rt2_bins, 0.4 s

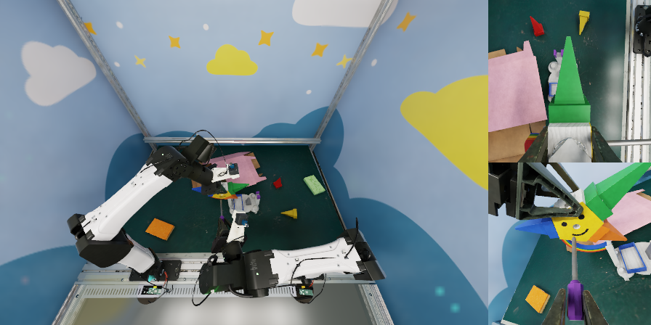R 120 8 257, 89 34 -30, 15 -85 -50, 15. L 243 11 289, 11 -54 -83, -99 -12 -5, 38. Camera -52 -56 800, 63 -2 -78, -1 -100 2

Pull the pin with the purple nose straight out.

0 128 128 129 128 128 128 230 128 127 126 129 130 129 255
